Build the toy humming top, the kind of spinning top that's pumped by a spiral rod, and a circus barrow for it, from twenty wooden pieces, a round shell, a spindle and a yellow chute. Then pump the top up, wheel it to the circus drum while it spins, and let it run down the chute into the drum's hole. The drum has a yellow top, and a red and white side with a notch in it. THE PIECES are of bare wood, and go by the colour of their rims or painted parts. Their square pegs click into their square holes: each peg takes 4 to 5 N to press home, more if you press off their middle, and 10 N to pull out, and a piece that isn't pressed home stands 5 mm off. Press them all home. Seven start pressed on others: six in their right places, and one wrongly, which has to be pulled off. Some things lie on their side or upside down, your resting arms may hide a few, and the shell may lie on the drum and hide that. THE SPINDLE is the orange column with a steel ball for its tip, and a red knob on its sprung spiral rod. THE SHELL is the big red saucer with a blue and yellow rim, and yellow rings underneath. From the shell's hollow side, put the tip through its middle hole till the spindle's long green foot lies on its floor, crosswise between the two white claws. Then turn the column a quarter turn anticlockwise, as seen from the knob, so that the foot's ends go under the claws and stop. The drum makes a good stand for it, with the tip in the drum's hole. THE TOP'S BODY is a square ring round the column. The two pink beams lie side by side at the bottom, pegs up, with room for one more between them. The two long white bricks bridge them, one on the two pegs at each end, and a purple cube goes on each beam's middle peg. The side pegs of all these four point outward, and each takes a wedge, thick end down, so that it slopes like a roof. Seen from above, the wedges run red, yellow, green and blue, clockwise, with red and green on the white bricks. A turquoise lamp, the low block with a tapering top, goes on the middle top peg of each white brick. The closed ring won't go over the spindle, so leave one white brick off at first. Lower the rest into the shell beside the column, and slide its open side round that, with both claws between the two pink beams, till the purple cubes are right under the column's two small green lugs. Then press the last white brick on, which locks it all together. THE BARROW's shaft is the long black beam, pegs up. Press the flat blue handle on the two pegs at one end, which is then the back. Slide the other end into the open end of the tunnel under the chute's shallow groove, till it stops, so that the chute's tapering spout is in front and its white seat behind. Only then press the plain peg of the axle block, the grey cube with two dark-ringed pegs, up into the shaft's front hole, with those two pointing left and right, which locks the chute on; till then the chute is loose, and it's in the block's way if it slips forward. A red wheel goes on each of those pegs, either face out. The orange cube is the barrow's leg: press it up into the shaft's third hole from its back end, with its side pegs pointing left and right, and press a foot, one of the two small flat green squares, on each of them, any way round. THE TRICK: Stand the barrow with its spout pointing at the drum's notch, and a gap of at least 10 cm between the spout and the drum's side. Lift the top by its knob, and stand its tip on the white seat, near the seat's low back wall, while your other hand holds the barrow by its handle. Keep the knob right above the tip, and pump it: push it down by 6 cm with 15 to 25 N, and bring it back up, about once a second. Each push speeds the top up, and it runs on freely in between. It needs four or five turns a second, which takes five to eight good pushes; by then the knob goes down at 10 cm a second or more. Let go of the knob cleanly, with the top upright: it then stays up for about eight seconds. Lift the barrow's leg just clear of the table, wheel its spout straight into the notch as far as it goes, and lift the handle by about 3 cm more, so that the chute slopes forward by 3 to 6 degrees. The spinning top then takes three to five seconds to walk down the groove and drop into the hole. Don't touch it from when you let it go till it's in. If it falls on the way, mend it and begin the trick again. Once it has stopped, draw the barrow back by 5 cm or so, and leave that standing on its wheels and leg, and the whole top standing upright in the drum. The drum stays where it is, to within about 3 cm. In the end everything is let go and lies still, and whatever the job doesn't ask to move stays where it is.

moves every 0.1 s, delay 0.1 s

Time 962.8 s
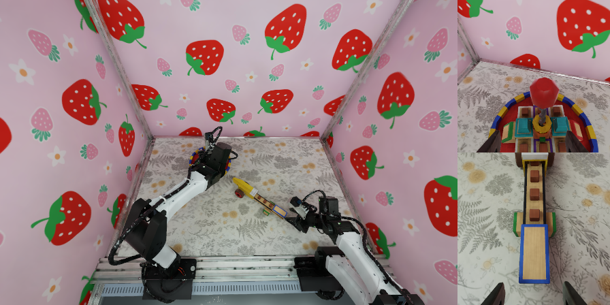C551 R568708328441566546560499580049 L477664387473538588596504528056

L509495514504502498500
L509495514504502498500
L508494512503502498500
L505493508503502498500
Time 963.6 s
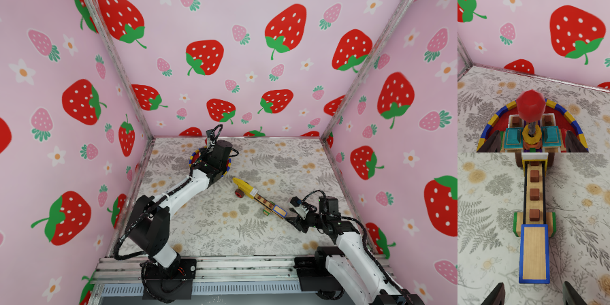C551 R568708328441566546560499580049 L480662391476536590597500526056

hold
hold
R497505502 L497501507499497501500
R494509505 L495501514499493501500
R492512507 L493502518499489501500
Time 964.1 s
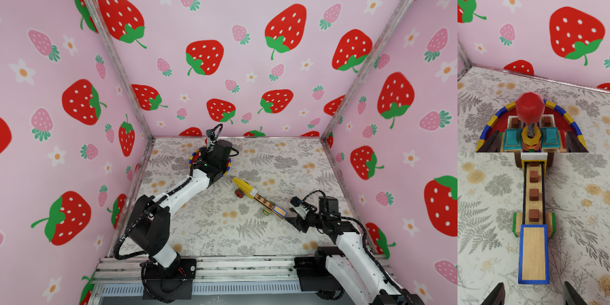C551 R567709329440566545560500580049 L480661393475535590596499527056

R492513509 L489506515498486501500
R493511512502502499500 L486508509497484501500
R493510514503503499500 L484507507497482501500
R494508514504503500500 L483507505498481501500
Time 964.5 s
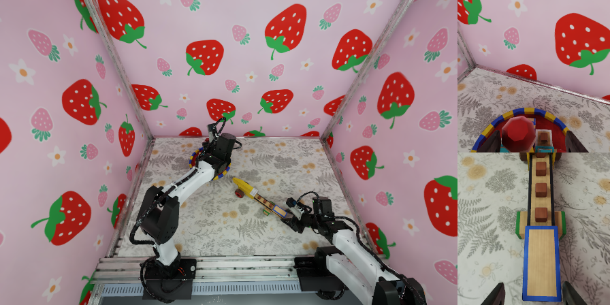C551 R564714329440567543559502581049 L480661399468535588594499535056

R494505515504503500500 L482508504497481502500
R496503514504503500500 L479510504497481503500
R496501512504502499500 L478509504497481503500
R498499510504502499500 L476509506497484503500
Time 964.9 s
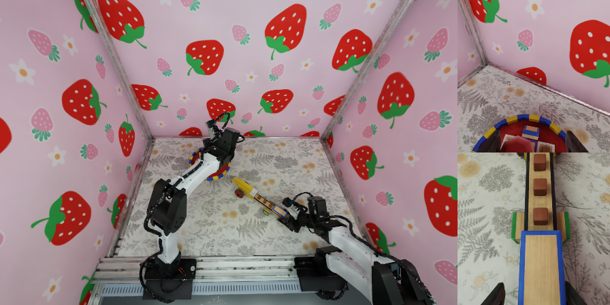C551 R562718331440567543560502580049 L477661404454535581586497550056

R499499507503502499500 L476509506496487503500
R501499505 L477508505496490503500
R501500503 L482507501497492504500
R501500503 L486507500497495504500
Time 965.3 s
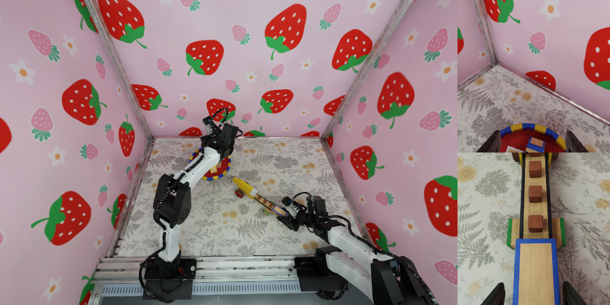C551 R562717333440566545561501579049 L472661408447536577582497557056

R501500503 L488508500497496504500
R500500502 L487508502497496503500
L489507502497497503500
L491506503497497503500
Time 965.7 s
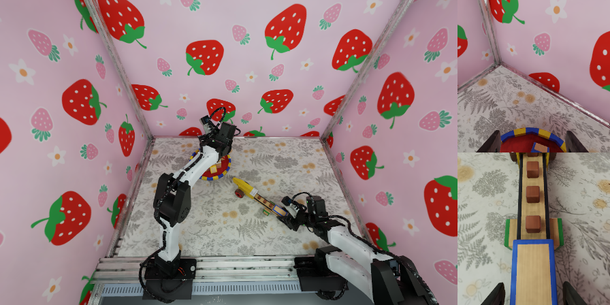C551 R562717333441566546561500579049 L469662409446536576581498559056

L493505503497498503500
L493505504497499503500
L493507502497499503500
L495507501497499503500
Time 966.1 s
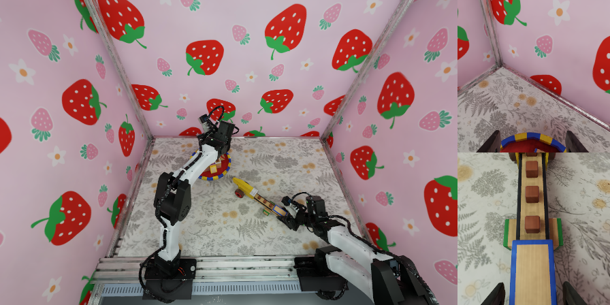C551 R562717333441567546562500579049 L468661411445535575580498560056

L497508500497499502500
L499508500497500502500
L499507499497500502500
L498507499498499502500
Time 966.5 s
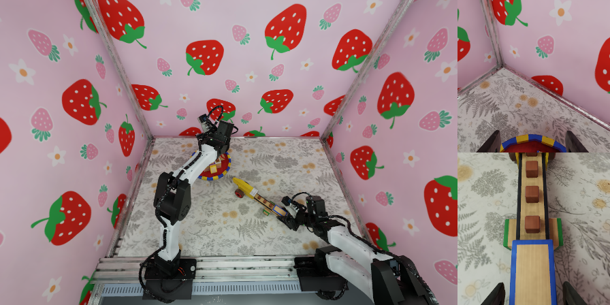C551 R562717333441567546562500579049 L468662411444535575580499560056

L498506499
L499506499
L498505499
L498503498
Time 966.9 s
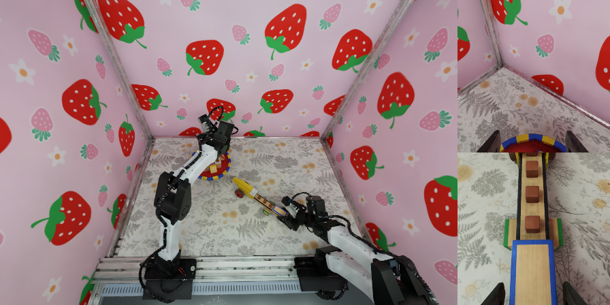C551 R562717333441567546562500579049 L468662411444536575580499560056

L498502498
L498502498
L498502498
L498502498
L498502498
L499502499
L499503499
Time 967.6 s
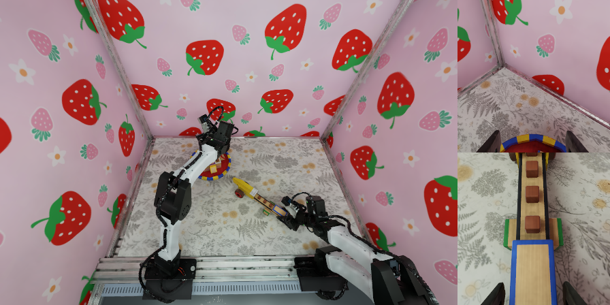C551 R562717333441567546562500579049 L467662411444535575580500560056

L499502499
L500502499
hold
hold
R500500500500499500460 L500502500499501500460
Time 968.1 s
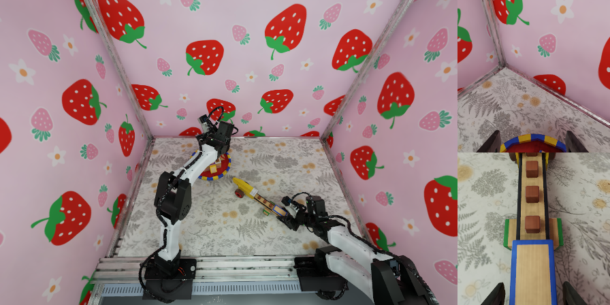C551 R562717333441567546562500579049 L467663411443536574580501561056

R500500500500499500460 L500501500499501500460
R500500500500499500468 L500501500500501500462
R500500500500500500469 L501500500500501500475
R500500500500499500469 L501500500500501500476
